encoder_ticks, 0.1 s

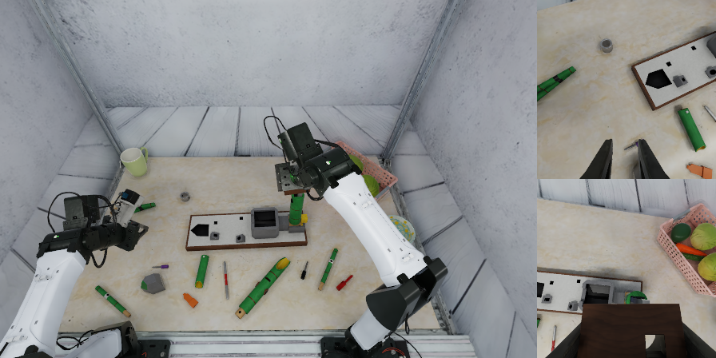R joints 32 92 107 -68 16 17, 362 -140 322, 64 7 -76, 14 -99 3, 70. L joints 12 60 51 -44 22 26, 284 298 190, 62 -26 -75, -38 -92 1, 25. Camera -127 -64 881, 65 0 -76, -1 -100 0
2407,3096,3269,1278,2226,2244,70,2181,2732,2631,1542,2296,2348,25

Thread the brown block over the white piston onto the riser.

2395,3100,3256,1347,2262,2274,28,2181,2732,2631,1542,2296,2348,25
